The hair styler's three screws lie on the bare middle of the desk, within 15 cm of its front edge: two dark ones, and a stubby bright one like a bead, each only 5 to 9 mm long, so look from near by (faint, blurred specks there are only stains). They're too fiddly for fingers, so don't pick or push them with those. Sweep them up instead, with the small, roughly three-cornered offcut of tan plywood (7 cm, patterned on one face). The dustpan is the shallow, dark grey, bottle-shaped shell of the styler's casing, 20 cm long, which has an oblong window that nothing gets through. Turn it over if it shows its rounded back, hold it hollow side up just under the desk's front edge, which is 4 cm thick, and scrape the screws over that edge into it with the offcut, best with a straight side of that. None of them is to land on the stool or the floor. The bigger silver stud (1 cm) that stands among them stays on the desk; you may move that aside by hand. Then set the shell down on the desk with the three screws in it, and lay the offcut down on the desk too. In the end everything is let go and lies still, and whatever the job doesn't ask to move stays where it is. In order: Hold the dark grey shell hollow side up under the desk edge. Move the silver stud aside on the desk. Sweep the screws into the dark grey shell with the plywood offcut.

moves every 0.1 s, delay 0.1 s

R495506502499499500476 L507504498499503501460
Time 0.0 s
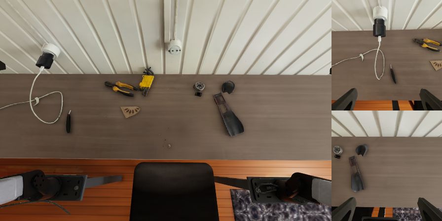C566 R606568308499589545600501500092 L385566310500588548600501498092

R491512504498499499476 L514508496498506502460
R484522507495498499487 L524514492497510504460
R478528511495497498500 L530514489497513506478
R483522511496499498500 L522507490500510506488
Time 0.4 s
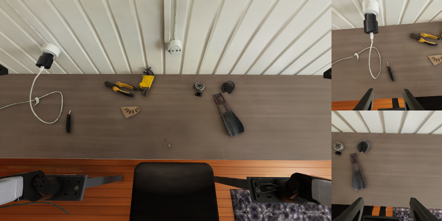C566 R602573308497591541600502504069 L391571309503590543599502490038

R484525513496500497500 L521506491501510506500
R483526515496500497500 L521508491501510506500
R479532515495499497500 L528512490499512506500
R477534516494499497500 L529513490499513506500
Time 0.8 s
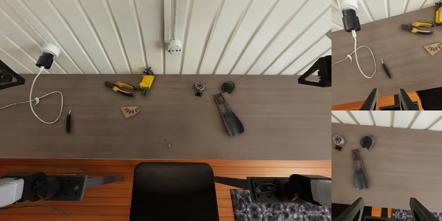C566 R596580310496593536600501508069 L398575306504592540597505478032

R477534516495499497500 L528513491500512506500
R477534516495499497500 L527513490500512505500
R486523512497501497500 L516506494501507504500
R485523512497501497500 L516506494502507503500
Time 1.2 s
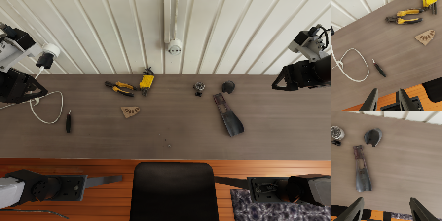C566 R586593314496596527599500513069 L411581302506594534591509459032

R483525512496500497500 L519508494501508503500
R477533513494498497500 L527513491500511504500
R484526509495499497500 L519507494501507503500
R484526509496499497500 L519509495500507503500
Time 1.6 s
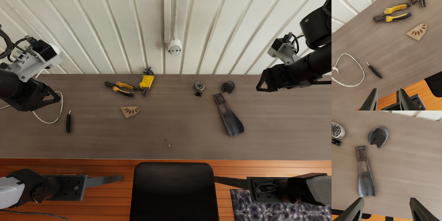C566 R580601318497598521599500516069 L418585299507595531585511448032

R482526509496499497500 L522512495499509503500
R476533511494498497500 L529517492498512504500
R483528508494499497500 L521514495498509504500
R483526508495499498500 L521514496499508503500
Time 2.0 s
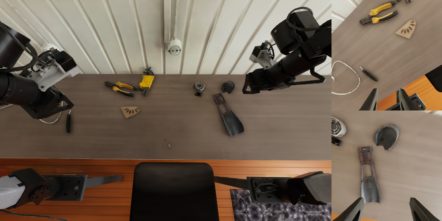C566 R573610320497599515598500520069 L426589296509596528577511437032

R482525510496499498500 L523515495499510503500
R475530512494497498500 L530519492498513504500
R480522510495498498500 L522514495498509503500
R480518512497498499500 L523515495499510503500
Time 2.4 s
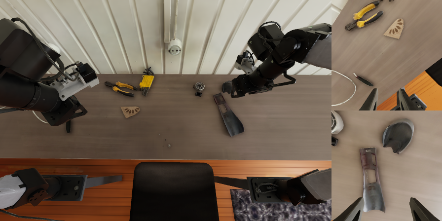C566 R567620322499600507597499523069 L435593294510596524568511428032

R480516512498498500500 L527516493499512503500
R478518513497498500500 L531519491498515503500
R479520510496498500500 L534521491497516503500
R482516507496498500500 L535521491497517502500
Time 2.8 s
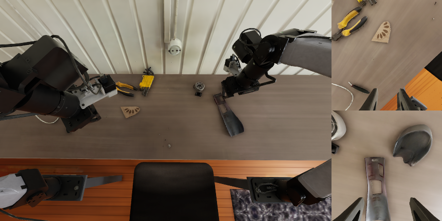C566 R562627325500600504597499526069 L443598291510597521558511420032

R485511506497499501500 L535520490497517502500
R488505504 L536520488497518501500
R491502502 L538520487497519500500
R493499500 L538518487497519499500
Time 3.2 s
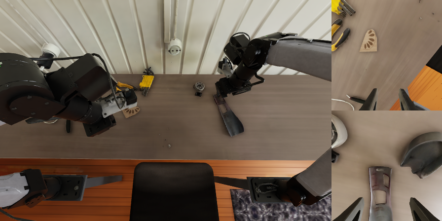C566 R559631327501600502596499527069 L453605289510598517544511411032

R494499500 L540518486496519499500
R494499500 L542518486496520498500
R494499500 L541515487496519497500
R495499499 L545512487496520496500
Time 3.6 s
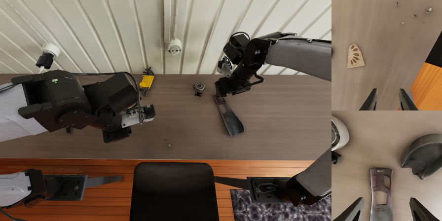C566 R559631328500600503596499527069 L463613285509599512527509404032

R498501497 L547511487496520495500
R500501496 L545510487496520495500
R502501495 L545513485496520496500
R502500496 L545513485496521496500
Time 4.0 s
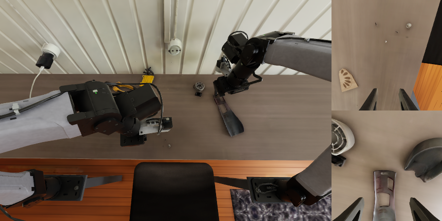C566 R557631328499600503596500527069 L474618282512599508511506401032

R502500496 L544512485496520495500
R501500497 L539511486496518495500
R501500498 L533508487496516496500
L530505489496514496500
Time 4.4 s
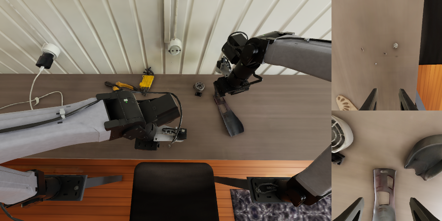C566 R558631328499600502596500527069 L485624279514599503494504400032

L526504489496512496500
L520503489496510497500
L517502490496508497500
L516501490497508498500
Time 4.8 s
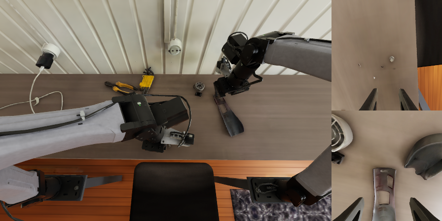C566 R558631327500600501596500527069 L491627278516599500483503401032

L516502490497507498500
L516502490496507498500
L516503490496507498500
L515502491496507498500
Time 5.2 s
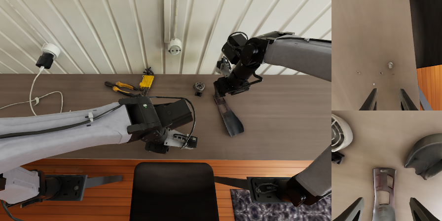C566 R558631327500600501596500527069 L494628277516599499479503402032

L512501491497506498500
L510499491497505498500
L508498492497503498500
L507498493497503498500
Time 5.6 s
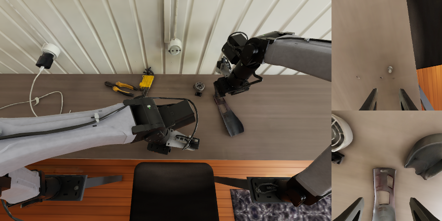C566 R558631327500600501596500527069 L496629277517599499476503403032

L507499493496503498500
L507499493496503499500
L506499494497502499500
L503500495
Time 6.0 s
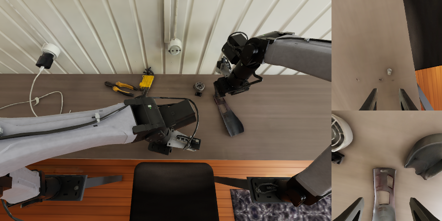C566 R558631327500600501596500527069 L497629276518598497475502403032

L499501496
L498501498
L498501499
L498501500
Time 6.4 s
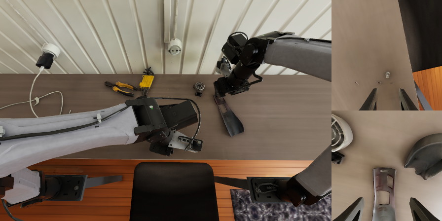C566 R558631327500600501596500527069 L498629275519598495474500403032

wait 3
R499505499 L500506501
R498511497500499500500 L500511501
R497517496 L501517501
R497522496 L500520500
R496521499 L500521500
R497519503 L499521500
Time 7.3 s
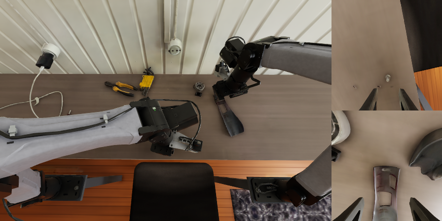C566 R557634325500600500596500528069 L498632275518598495474500403032

R497518504 L499519500
R498518504 L499517500
R499515503 L498513500
R499515503 L498513499
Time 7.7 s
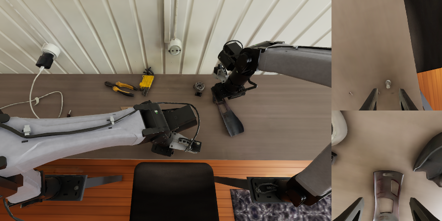C566 R557637325500600500596500528069 L499636275518598495474500403032

R499516502 L497515499
R499517502 L497516499
R499515501 L496514499
R499511502 L497511499
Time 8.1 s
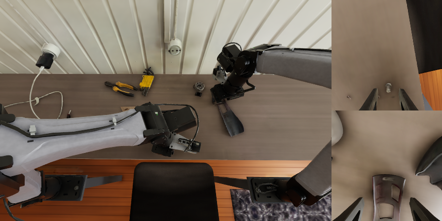C566 R557639325500600501596500528068 L499637275519598495474500403032

R499509502 L497508499
R499508501 L497508499
R500508501 L496508499
R500508501 L496508499
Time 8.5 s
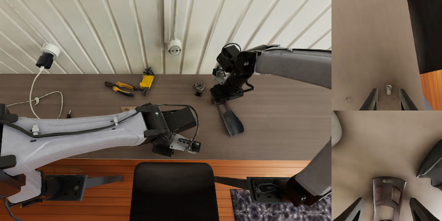C566 R557640326500600501596500528068 L499638275519598495474500403032

R500507500 L497506499
R500505501 L499503500
R500504499
R500504499
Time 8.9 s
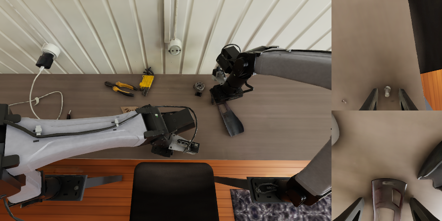C566 R557641326500600501596500528068 L498640275518598495474500403032

R500504499
R500504499
R500504499
R500504499499499499460 L499500500500500500469
R500504499499499499460 L499502500500500500469
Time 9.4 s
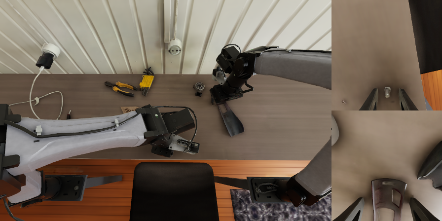C566 R557641326500600501596500527059 L498640275518598495474500403022

R500503499499499500460 L500502500500500500489
R500503498499499500461 L500501500500500500493
R501503498499499500461 L500501500500500500494
R501503498499499500461 L500501500500500500493
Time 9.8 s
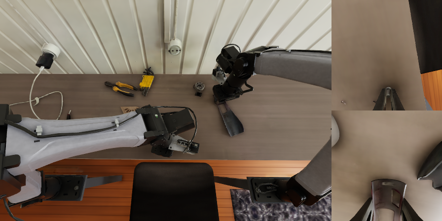C566 R556641326500600502596500527040 L498640275518598495474500403008

R501503498
R501502498
R501502498
R501501498
R500500500500500500490 L500500500
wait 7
R500495500 L500493500
R500489500 L500486500
R500478500 L498472500
R500467501 L497457501
R500458501 L484456505
R500452500 L472458510
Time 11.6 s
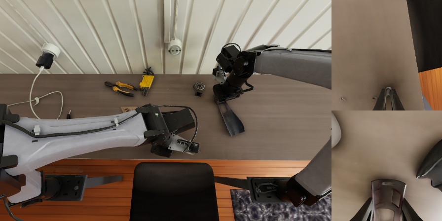C566 R556639326500600501596500527040 L497638275517598494474499403008

R501454498 L464463511
R502456496 L456472514
R502457495 L455479514
R501458496 L458483511
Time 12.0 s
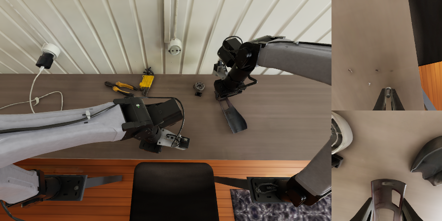C566 R556634327501600500596500527040 L487633278517599495475499403008

R501462497503490501490 L465487510501502497493
R501466498503483501490 L473490509501503495493
R501469498503482501490 L482491507501503495493
R501470499503467501490 L493494506501503494493
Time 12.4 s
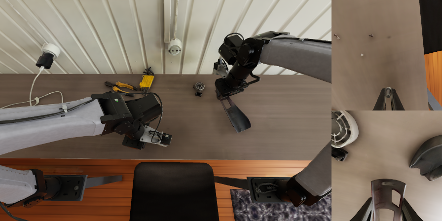C566 R556631326501600499594500534040 L473634280513599494476497403008

R500470500504454501490 L502495505502502493493
R500471500504459501490 L505493504502502493493
R500471500504455501490 L505494504502501494493
R500471500504455501490 L505495504501501494493
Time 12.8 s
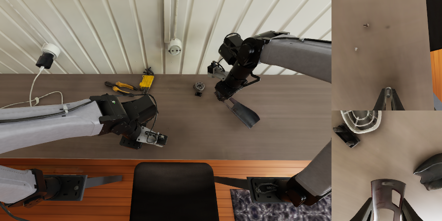C566 R556631326501600499578500563040 L471638280514599494474498403008

R500471500504454501490 L504497503501501495493
R501471500504462501490 L503496503500501496493
R501471500504462501490 L503497503500501496493
R501471500504460501490 L503499503500501496493
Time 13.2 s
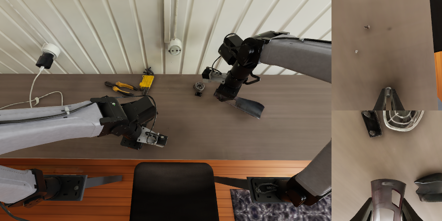C566 R556631326501600498549501587040 L472639281516599495474499403008

R501471500504457501490 L502501502
R501471500504460501490 L502501502
R501471500504452501490 L502499503
R501471500504443501490 L501499502
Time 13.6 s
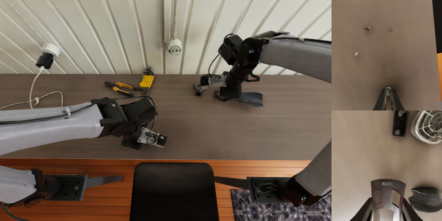C566 R556631326501600498514502599040 L473640281517598496474500404008

R501471500504445501490
R501471500504450501490
R501471500504466501490 L499499502
R501471500504478501490 L499499501
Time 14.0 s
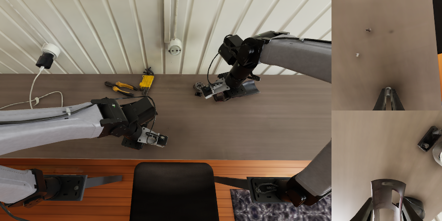C566 R556631326501600498468502595040 L473640281518598496473501404008

R501471500504488502490
R501471500504492502490
R501471500504495502490
R501471500504496502490
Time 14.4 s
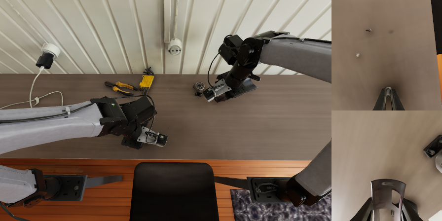C566 R556631326500600498458502591040 L473640281519598494473500404008

R501474500503498501490
R502483499
R502494497
R503503496
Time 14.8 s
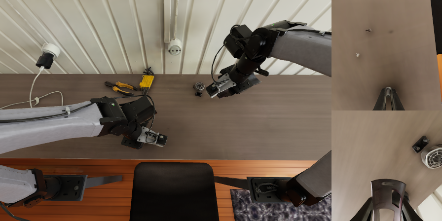C566 R556623327498600503455497589040 L473640281519598494473500404008

R502504498
R501504500
R501504500
R501503500
R501503501
R501503500
R501503500
R500503500
R500503500
R500503500
R501503500
R501503501
R500503500
R500503500
R500503500
R497503493500497500490 L500499501500499500540
R492504485500494500490 L500499501500499500540
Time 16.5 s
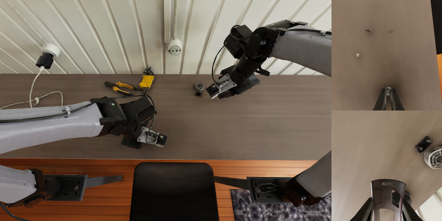C566 R556623326499600502454498589040 L473640281519598494473500404014

R486503473500490500490 L501499501501500500540
R477497468503486501490 L502499500501500500535
R478489476506487503490 L502499499501500500527
R477484477508486504490 L501495499500500500510
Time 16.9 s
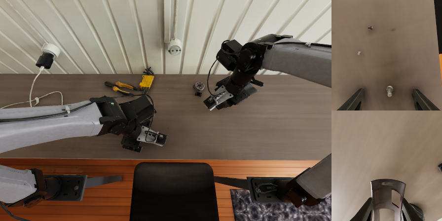C566 R554628317502600494449506586040 L472640282519598495474500404070

R478486476508486504490 L501490500
R476490469506484504490 L502486501
R480490478505487504490 L502486500
R480490479506487504490 L504477501
